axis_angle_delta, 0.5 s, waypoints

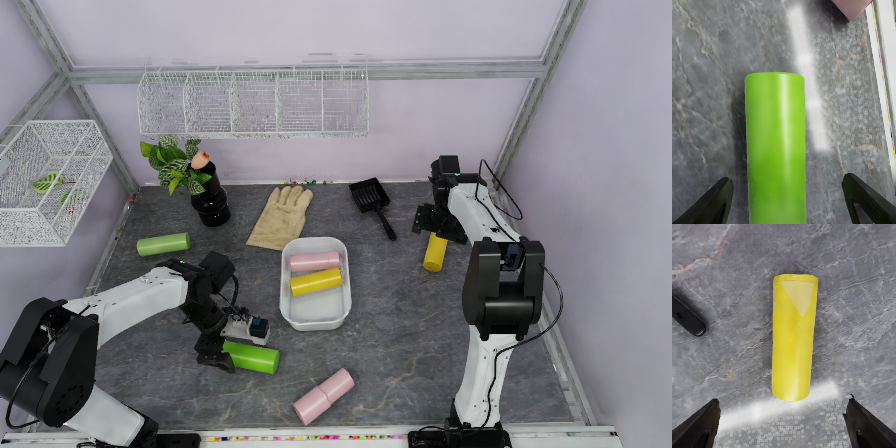R 456 -322 114, 28 -10 -96, -33 -94 0, 80. L 186 146 57, -24 -36 -90, -96 19 19, 80. Camera -126 -67 871, 63 0 -77, -1 -100 -1

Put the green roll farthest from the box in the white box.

right position: 0.0 0.0 0.0; rotation: -0.63 -0.08 -0.77 0.1; gripper: 8.0
left position: 0.1 -2.1 -4.6; rotation: -0.27 -0.68 0.68 2.0; gripper: 7.6
